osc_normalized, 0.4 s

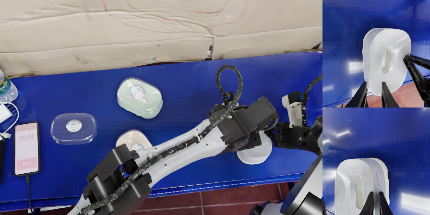R 253 -337 52, 47 40 -79, -1 -89 -46, 10. L 230 -248 81, 18 -35 -92, 2 -93 36, 23. Camera -27 -8 932, 40 -4 -92, -10 -100 0

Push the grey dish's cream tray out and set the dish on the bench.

[0.018, 0.016, 0.141, -0.013, 0.001, -0.002, 0.93, -0.095, 0.300, 0.029, 0.135, -0.057, 0.173, -0.08]
